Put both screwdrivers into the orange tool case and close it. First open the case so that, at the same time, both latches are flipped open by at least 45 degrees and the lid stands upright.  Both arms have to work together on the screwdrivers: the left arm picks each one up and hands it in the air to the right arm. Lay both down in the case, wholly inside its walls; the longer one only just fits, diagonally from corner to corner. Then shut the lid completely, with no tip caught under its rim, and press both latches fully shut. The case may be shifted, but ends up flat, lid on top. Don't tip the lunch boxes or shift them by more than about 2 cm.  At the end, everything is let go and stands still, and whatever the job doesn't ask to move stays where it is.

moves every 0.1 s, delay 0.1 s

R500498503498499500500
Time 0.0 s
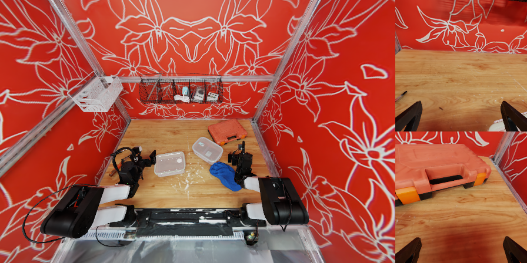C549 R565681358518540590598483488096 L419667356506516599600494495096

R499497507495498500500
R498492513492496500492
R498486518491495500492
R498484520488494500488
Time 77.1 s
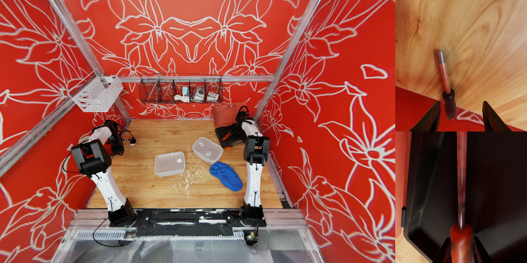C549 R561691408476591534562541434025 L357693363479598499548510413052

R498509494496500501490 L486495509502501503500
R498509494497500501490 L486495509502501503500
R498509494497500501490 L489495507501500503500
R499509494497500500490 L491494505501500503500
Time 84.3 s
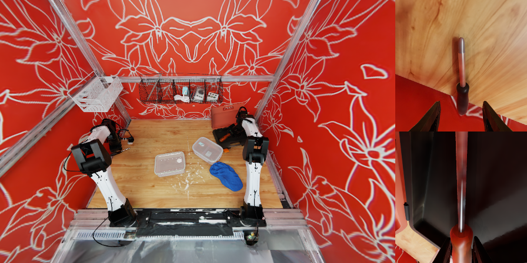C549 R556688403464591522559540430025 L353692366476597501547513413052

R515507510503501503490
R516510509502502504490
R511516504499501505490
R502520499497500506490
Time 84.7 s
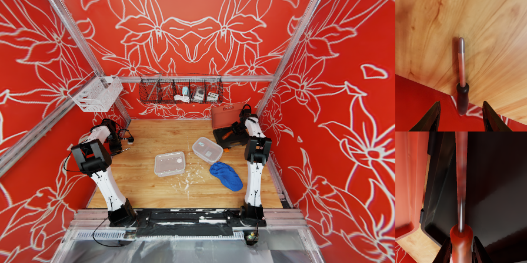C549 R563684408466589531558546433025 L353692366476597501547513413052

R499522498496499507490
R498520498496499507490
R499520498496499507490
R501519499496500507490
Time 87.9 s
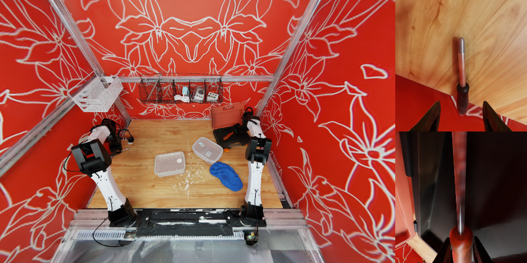C549 R565690409459586530554549432025 L353692366476597501547513413052

R501499502
R501499502
R501499502
R502499502
R501493502
R501488502
R500480501
R500474504503499500490
R495474504505497501490
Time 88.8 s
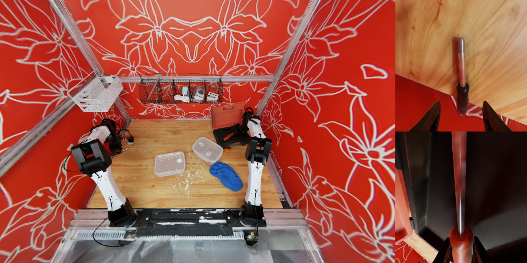C549 R565688406460588525553545428025 L353692366476597501547513413052

R490477503506496502490
R484482498505495504490
R481480496506495505490
R483472501509495505490
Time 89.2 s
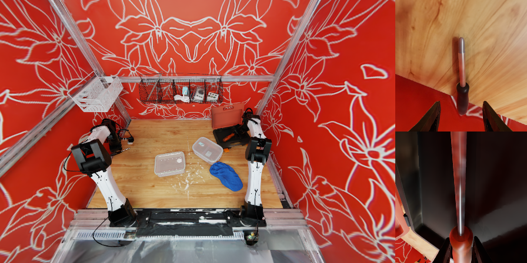C549 R564689403459589521553542427025 L353692366476597501547513413052

R479471500509495506490
R480471503510495506490
R479471502510495506490
R480471502509494506490
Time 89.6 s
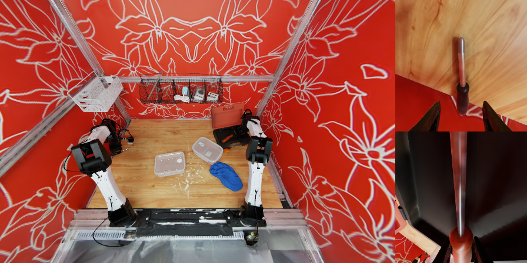C549 R561688400456587520552543427025 L353692366476597501547513413052

R481472502509494505490
R482472502509494505490
R483472501509494505490
R482472501509494506490
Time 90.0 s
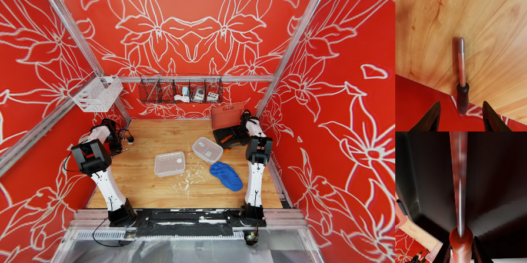C549 R558688399453586519552544427025 L353692366476597501547513413052

R484473502509494505490
R486474504509495504490
R487475505509495504490
R487475506509495504490
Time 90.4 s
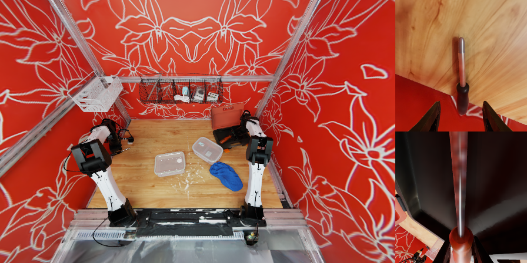C549 R557687398452586518552545427025 L353692366476597501547513413052

R487475506509495504490
R487475506509495504490
R487475506509495504490
R488476506509495503490
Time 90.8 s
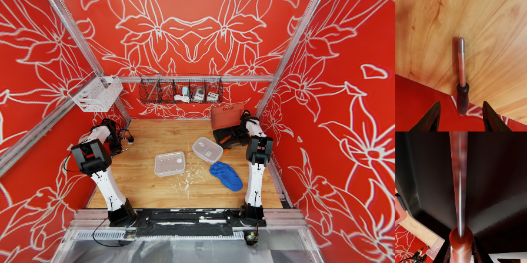C549 R555686397450585518552546428025 L353692366476597501547513413052

R493479508509496501490
R501486507507498500490
R505495506504500499490
R506501505
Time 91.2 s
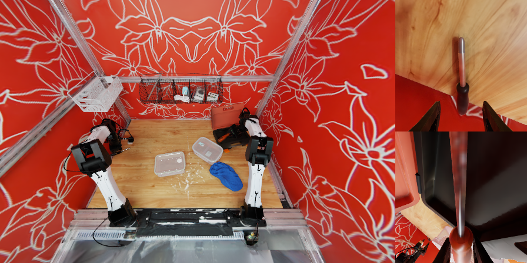C549 R552681398447582521554551433025 L353692366476597501547513413052

R504502505
R503502504
R503502503
R503502502
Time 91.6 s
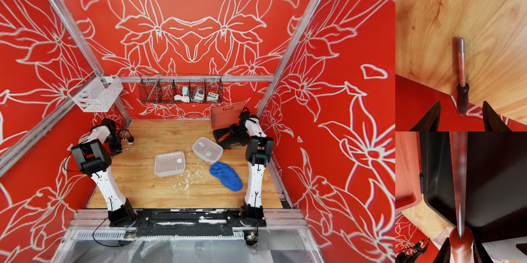C549 R552680398447582522554552434025 L353692366476597501547513413052

R503502502
R502503501
R502503501
R502505499
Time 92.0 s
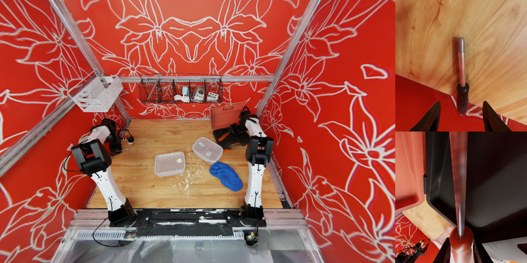C549 R552680399448582523554553434025 L353692366476597501547513413052

R502505499
R502504499
R501504499
R501504499
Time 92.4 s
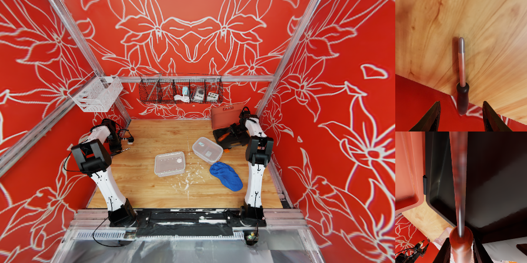C549 R552680399448583523554552434025 L353692366476597501547513413052

R501504499
R499507498
R498510497498500502490
R497515496498499503490
R496519494497499503490
R495521493497499504490
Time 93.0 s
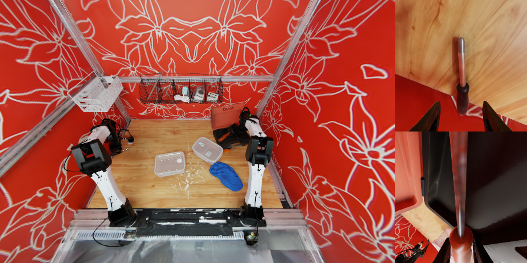C549 R553682399448583522554552434025 L353692366476597501547513413052

R493521493497498505490
R493518495498499504490
R494515497499500502490
R494512497500501501490
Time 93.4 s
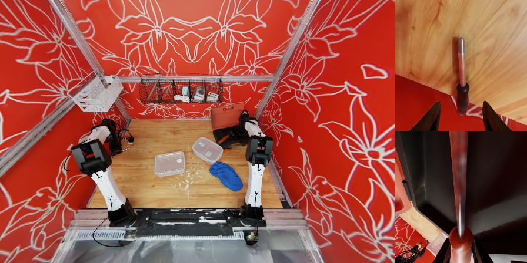C549 R552686397447582521553551433025 L353692366476597501547513413052

R495510498500501499490
R498508498500502496490
R498508498500502493490
R498509499501502492490
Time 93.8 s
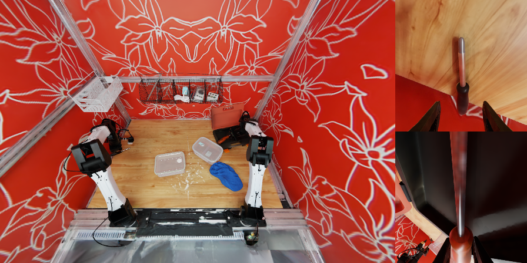C549 R553687397445580523549553431025 L353692366476597501547513413052

R498510499501502491490
R498510499501502490490
R498511500501502489490
R498512500501502489490
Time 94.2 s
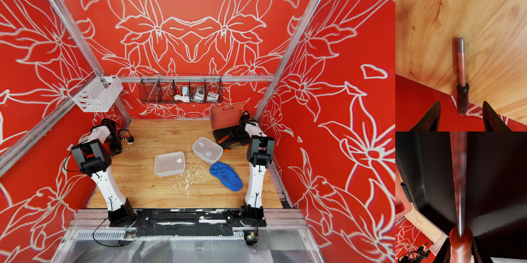C549 R553687397448581525549553430025 L353692366476597501547513413052

R498513500501502489490
R499514500501502489490
R499515499501503488490
R499516499500503488490
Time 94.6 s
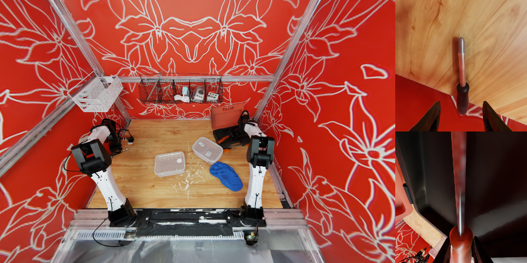C549 R552687397451583528549552430025 L353692366476597501547513413052

R500516499500503488490
R500517499500503488490
R500517498500502489490
R500517498499502489490
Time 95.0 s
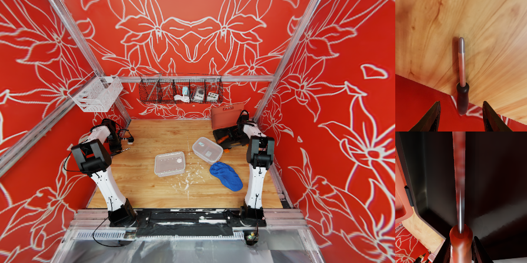C549 R552687398455584531549551429025 L353692366476597501547513413052

R501517498499502489490
R501515497498501491490
R501512497498501492490
R501508497497500493490
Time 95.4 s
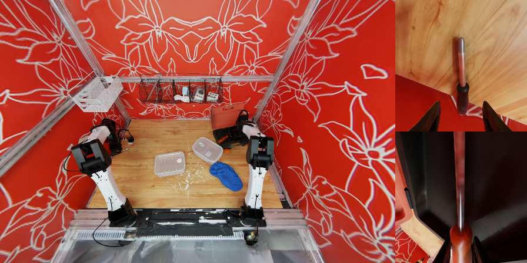C549 R552687398458585531549550429025 L353692366476597501547513413052

R501505497497500494490
R501503496497499495490
R501502496497499496490
R501502496497499497490
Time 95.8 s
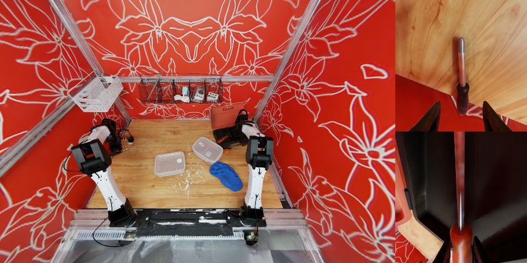C549 R552687398461587531551548429025 L353692366476597501547513413052

R501502496497499498490
R500502497
R499502497
R499503498
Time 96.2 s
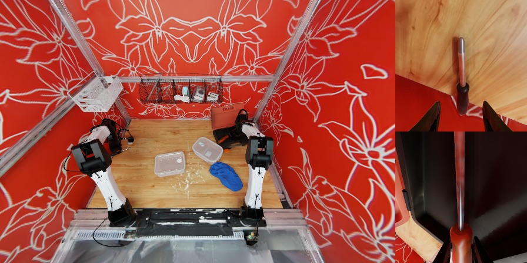C549 R553687398463588530551547428024 L353692366476597501547513413052

R498503498
R498503498
R498502498
R499502498
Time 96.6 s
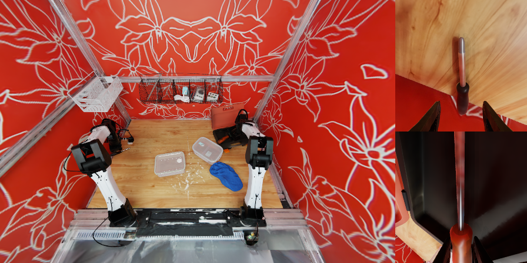C549 R553687398463588529552546428024 L353692366476597501547513413052

R499503498
R499503499
R499503499
R499503498
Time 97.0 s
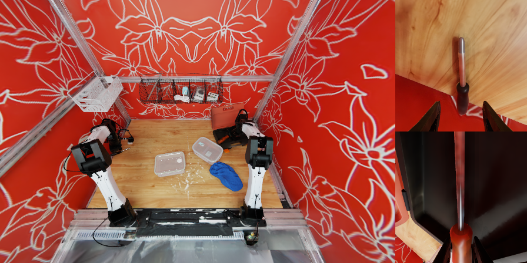C549 R553687398463588529552546428024 L353692366476597501547513413052

R499502498
R499502499
R500503499
R501503500499500501490
R502503502
R503503503498499502490
R505504504
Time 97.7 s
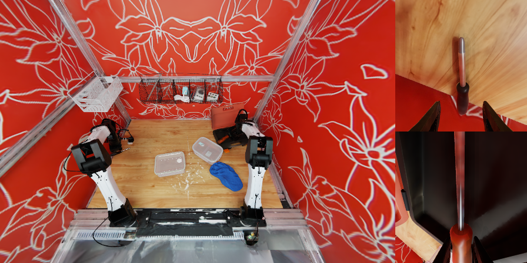C549 R552688398462588528553545428024 L353692366476597501547513413052

R508504505
R510503505
R511502507501500499490
R512502508
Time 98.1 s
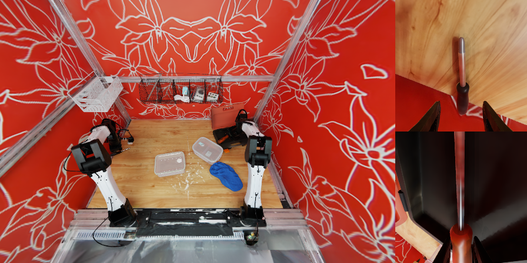C549 R552688399459588525553545428024 L353692366476597501547513413052

R513502508
R516502510503501498490
R518503510503502499490
R520502511503502499490
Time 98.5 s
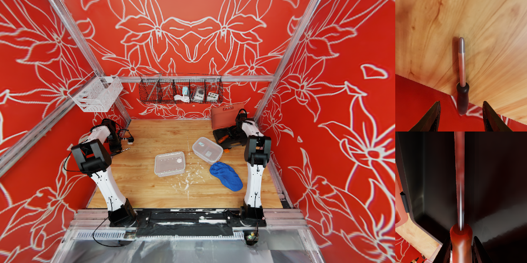C549 R553688400459587525555546430024 L353692366476597501547513413052

R520502511502503499490
R520502511502503499490
R519501511502503499490
R517497511502503500490
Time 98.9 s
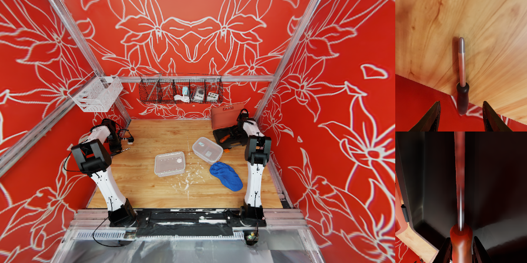C549 R557691402461588526556545431024 L353692366476597501547513413052

R517494511503503501490
R520493512504504501490
R522493513504504501490
R521492513504505501490
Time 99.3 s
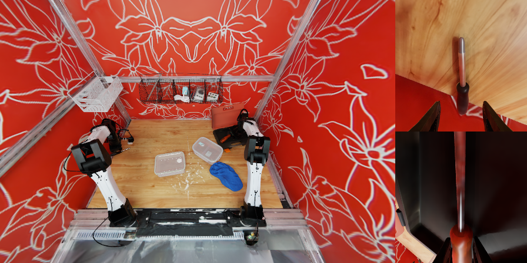C549 R558692403460588524557545431024 L353692366476597501547513413052

R521491513504505501490
R522490512505505501490
R521491512504505501490
R521491512505505501490
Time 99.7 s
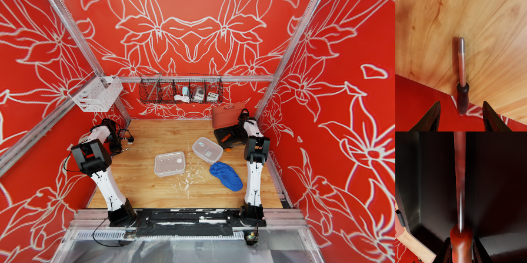C549 R559692405459588524557545431024 L353692366476597501547513413052

R521491512505505500490
R520491511505505500490
R519491511504506500490
R519491511504506500490
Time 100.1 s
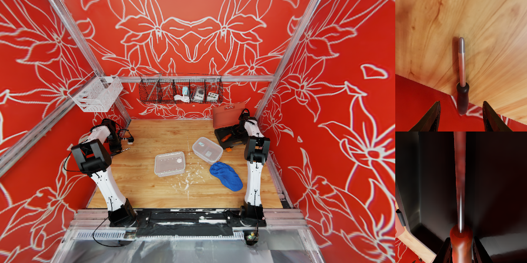C549 R560692405459588525557546432024 L353692366476597501547513413052

R518491510504506500490
R518491510504506500490
R518491509504505500490
R516491509504505500490
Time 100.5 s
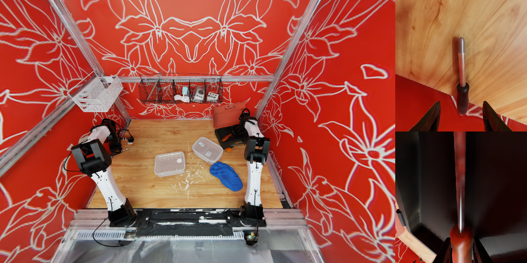C549 R561692406459587525556546431024 L353692366476597501547513413052

R512491508504504500490
R505492506504503499490
R499493505
R496493503
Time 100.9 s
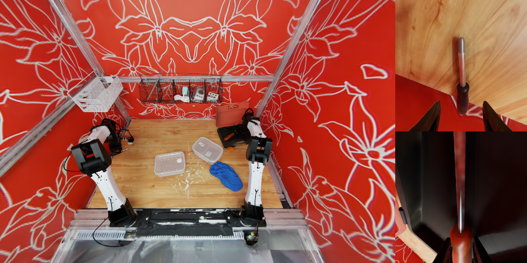C549 R566692408460587529553548430024 L353692366476597501547513413052

R495493501
R495493500
R495493500
R496493500
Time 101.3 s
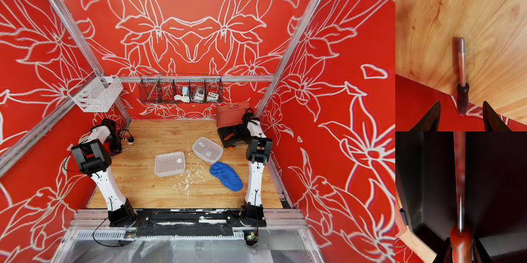C549 R566692408460587530552548430024 L353692366476597501547513413052

R498493500
R499493500
R499493500
R499494500
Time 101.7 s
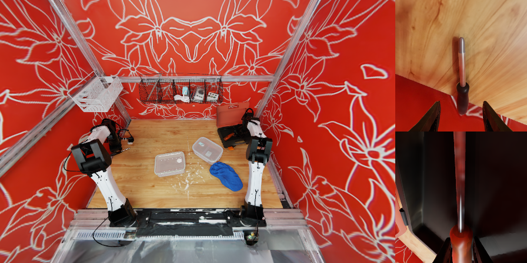C549 R566691408461587530553548430024 L353692366476597501547513413052

R499495500
R499497499
hold
hold
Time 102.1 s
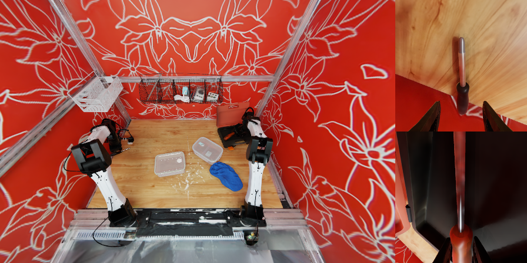C549 R566689408462587531553548430024 L353692366476597501547513413052

R498503499
R499504499
R499504499
R499504499
R498504499
R498504499
R499503499
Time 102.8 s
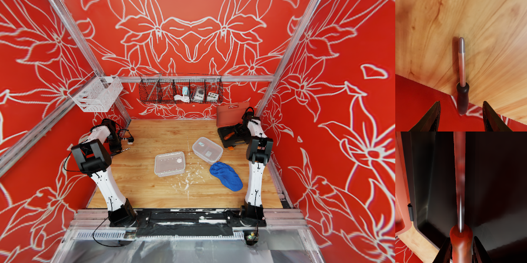C549 R566689408462587531553548430024 L353692366476597501547513413052

R499502499
R499502499
R499504499
R499506499499498500490
R499508499500498499490
R500510498
R501511498500498498490
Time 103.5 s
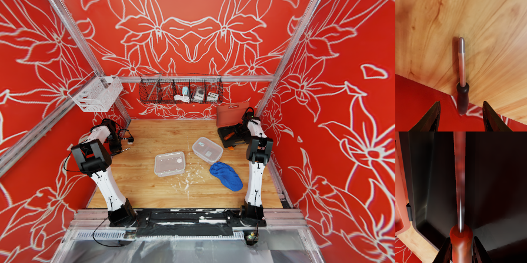C549 R566691408462587531554548431024 L353692366476597501547513413052

R501508499
R501503500
R501503500
R501503500
R501503500
R501503500
R501503500
R501503500
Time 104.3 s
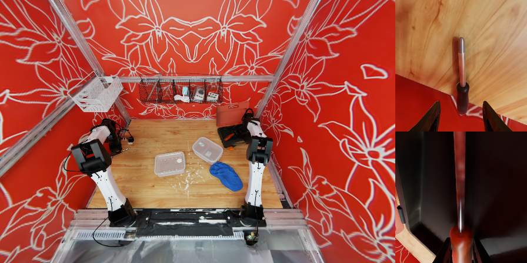C549 R566692407461587531554548431024 L353692366476597501547513413052

R501503500
R501503500
R501503500
R501503500
R501503500
R500503500
R500502500
R500504500 L499505499498500499493
R500505500 L498509499496499498493
R500505500500500499514 L497514499495498497490
R500505500500500499514 L496522498493497496493
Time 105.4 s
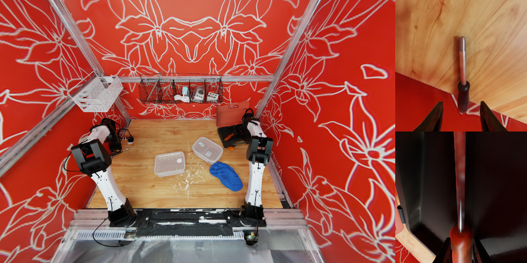C549 R566692407462587531555548432027 L352690367476597502547514413043

R500504500499500499511 L498529494492498495492
R502507496497502500500 L500531492492498496495
R503498494496502500500 L501526493494498497495
R504490493496502500500 L502522495496499497500
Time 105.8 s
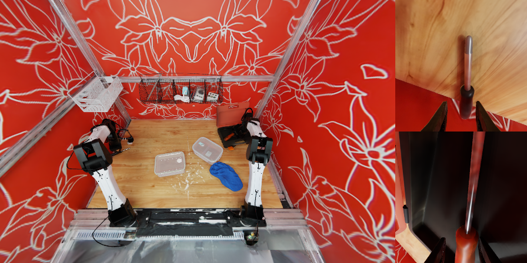C549 R565691409462586533557550435037 L351694367477597498548510413034

R506479491496502500500 L502520495496499497466
R506469491496502501500 L502520495496499497467
R506463493498502502500 L502520495496499497488
R504464493 L502520495496499497500
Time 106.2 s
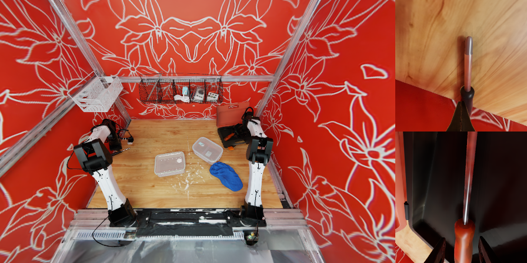C549 R566686408465588532558547434037 L351695367477597498548509413000

R503475491498501503500 L502520495496499497500
R504477491498501503500 L502518495496499498500
R504476494499502503500 L503514494496499498500
R504474496500502502500 L502507495
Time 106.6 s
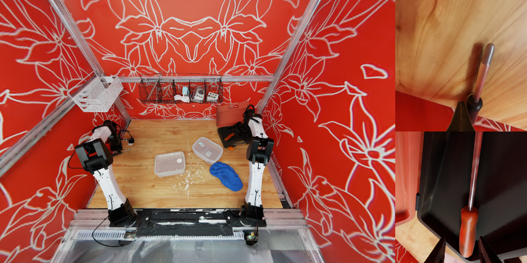C549 R567682406464589530558546433037 L351699366479598495549506413000

R504477495500502503500 L501500498
R504479495499502503500
R504480495499502503500
R504479496500502503500
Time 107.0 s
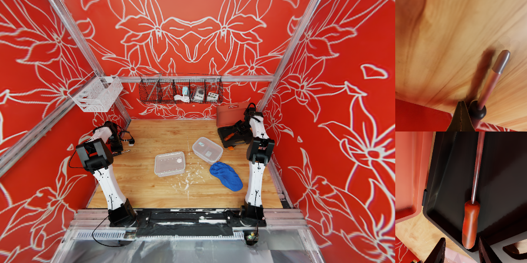C549 R567677406465588531558547433037 L351699366479598495549506413000

R503489495499501503500 L501500498
R502494494498501503500
R502493496498502503500
R502493497499502503500
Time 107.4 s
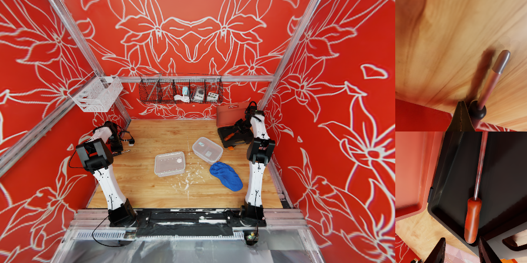C549 R567676406465588531559546433037 L351699366479598495549506413000

R502493497499502503500
R502495497499502503500
R502495498499502503500
R501495499500501503500
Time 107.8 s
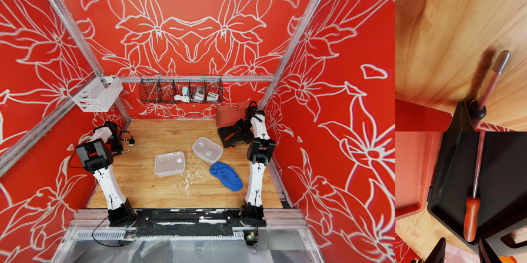C549 R568675405465589530558546433037 L351699366479598495549506413000

R499496500
R497500500
R497501500
R498502500
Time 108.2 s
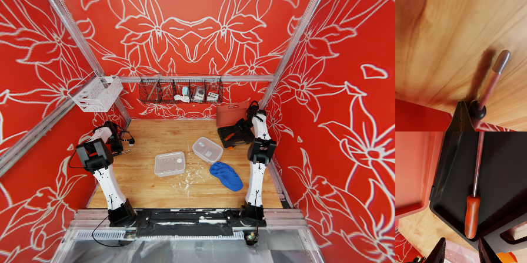C549 R568674405463588531557548433037 L351699366479598495549506413000

R499503500
R499503500
R499503500
R500503500
R499503500
R500502501
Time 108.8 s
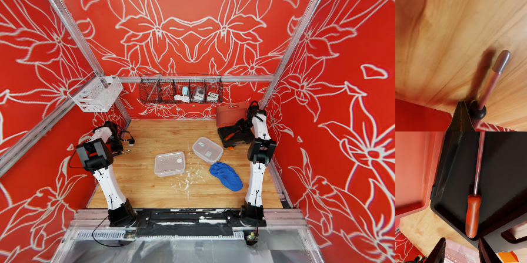C549 R568674405463588531556548433037 L351699366479598495549506413000

R500502501
hold
hold
L501495499
L501490499
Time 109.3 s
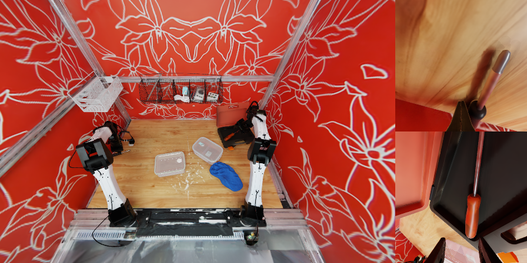C549 R568674405463588531556548432037 L352699365479598494549505413000

L501483498
L499475503
L497474507505503502500
R500498500 L496474509508505503500
